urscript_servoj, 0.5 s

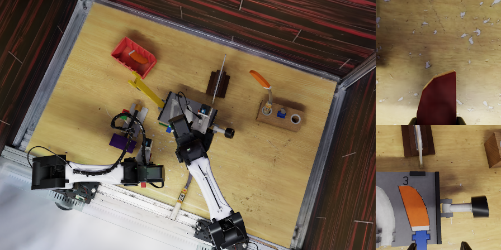R joints 42 95 82 -54 31 39, 336 -112 196, 60 -15 -79, -8 -99 13, 37. L joints -68 92 54 -46 -18 -71, 156 62 58, 33 4 -94, 8 -100 -2, 32. Camera 69 -144 1469, 20 7 -98, 33 -94 0
servoj([0.7394, 1.6527, 1.4266, -0.9448, 0.5456, 0.6760]) # right
rq_move(154) # right
servoj([-1.1948, 1.6132, 0.9464, -0.8091, -0.3203, -1.2449]) # left
rq_move(168) # left

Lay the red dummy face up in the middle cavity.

rq_move(152) # right
servoj([-1.1981, 1.5854, 0.9529, -0.8273, -0.3287, -1.2470]) # left
rq_move(255) # left
